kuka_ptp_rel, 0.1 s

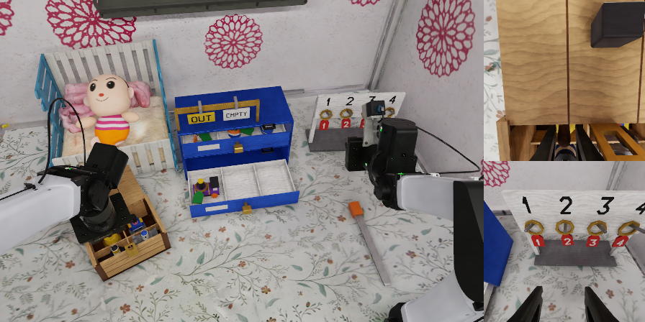R joints -9 86 37 22 -2 -2, 418 -365 127, 89 -10 -44, -11 -99 0, 45. L joints -22 98 62 -41 -13 -42, 334 207 57, 31 13 -94, 35 -94 -1, 21. Camera -119 2 745, 65 -12 -76, -18 -98 0

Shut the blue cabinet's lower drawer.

R: PTP_REL {A1 1.41, A2 -0.91, A3 -0.91, A4 0.11, A5 0.74, A6 0.47}
R: GRIP(45.6)
L: PTP_REL {A1 -0.10, A2 -0.22, A3 0.31, A4 -0.51, A5 0.00, A6 -0.10}
